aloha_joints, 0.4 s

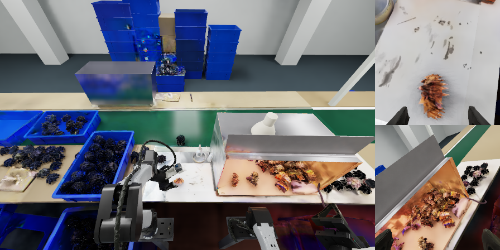R joints -1 8 85 -91 41 36, -55 -340 369, 71 -68 -17, -67 -59 -45, 93. L joints 1 74 31 -37 39 72, 205 126 57, 15 -63 -76, -97 -25 2, 64. Camera -129 73 805, 71 -2 -71, -2 -100 1
[0.017, 1.293, 0.538, -0.637, 0.689, 1.263, 0.69, -0.026, 0.139, 1.483, -1.581, 0.723, 0.625, 1.00]

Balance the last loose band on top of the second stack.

[-0.048, 1.367, 0.471, -0.425, 0.652, 1.140, 0.70, -0.026, 0.139, 1.483, -1.581, 0.723, 0.625, 1.00]
